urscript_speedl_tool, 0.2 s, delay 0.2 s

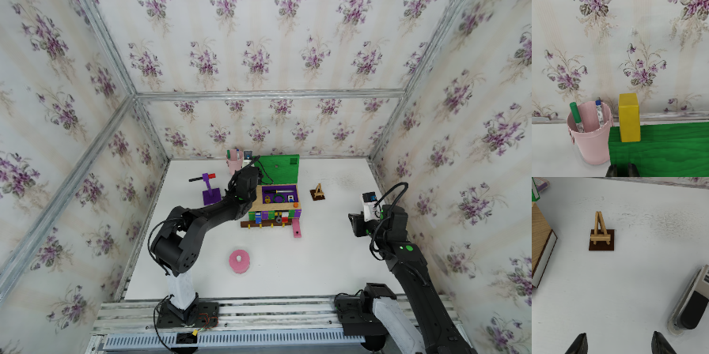R 336 704 403, -12 59 80, 99 0 16, 49. L -72 662 618, -7 18 98, 100 4 7, 9. Camera 884, 0 77 64, 100 0 0

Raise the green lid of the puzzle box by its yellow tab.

speedl(in_tool([0.000, 0.000, 0.000, 0.00, 0.00, 0.00]), a=5) # right
rq_move(123) # right
speedl(in_tool([-0.001, 0.000, 0.002, 0.00, -0.02, -0.01]), a=5) # left
rq_move(232) # left
